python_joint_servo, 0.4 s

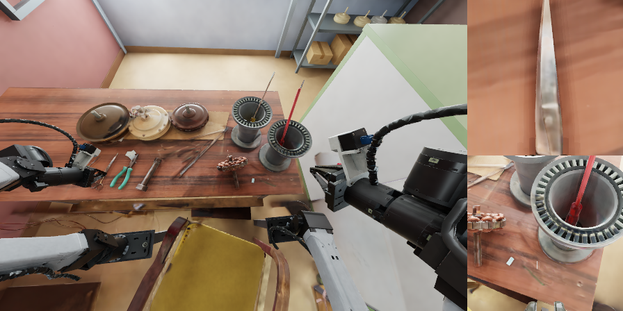R joints -10 32 63 -79 -18 -19, 139 -283 275, 68 18 -71, 26 -96 0, 13. L joints 37 95 45 -29 19 54, 268 441 17, 34 -14 -93, -34 -94 2, 16. Camera 53 -57 588, 41 -8 -91, -9 -99 5
right.servo_j([-0.176, 0.566, 1.108, -1.378, -0.308, -0.329])
right.gripper.move(0.013)
left.servo_j([0.640, 1.653, 0.791, -0.508, 0.328, 0.945])
left.gripper.move(0.016)

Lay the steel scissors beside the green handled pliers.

right.gripper.move(0.011)
left.servo_j([0.640, 1.653, 0.791, -0.508, 0.333, 0.945])
left.gripper.move(0.040)
